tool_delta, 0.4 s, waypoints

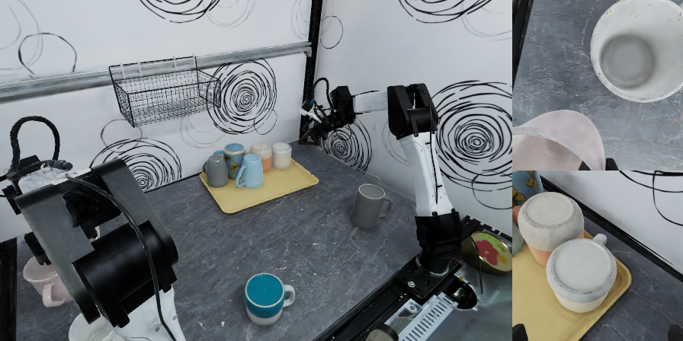R 179 477 999, -78 56 28, 27 -9 96, 94. L -394 476 418, -32 91 25, 66 2 75, 10. Camera 615, 0 54 84, 100 0 0

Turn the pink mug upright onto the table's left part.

R480487512508498509501 L496494496504497501490
